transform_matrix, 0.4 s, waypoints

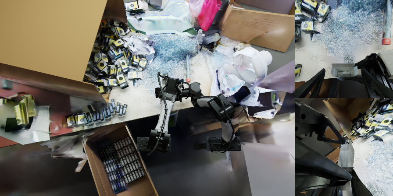R 314 150 114, -12 99 -3, 81 8 -58, 22. L 334 168 159, 43 5 -90, 9 -100 -1, 84. Camera -53 281 1437, 26 0 -97, -1 -100 0
right matrix: 0.578 0.807 -0.116 0.314 0.090 0.079 0.993 0.150 0.811 -0.585 -0.027 0.114; gripper: 0.022
left matrix: 0.897 0.089 0.432 0.334 0.077 -0.996 0.046 0.168 0.435 -0.008 -0.901 0.159; gripper: 0.084

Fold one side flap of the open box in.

right matrix: 0.578 0.808 -0.117 0.314 0.090 0.079 0.993 0.150 0.811 -0.584 -0.027 0.114; gripper: 0.020
left matrix: 0.900 0.091 0.427 0.333 0.085 -0.996 0.034 0.166 0.428 0.006 -0.904 0.158
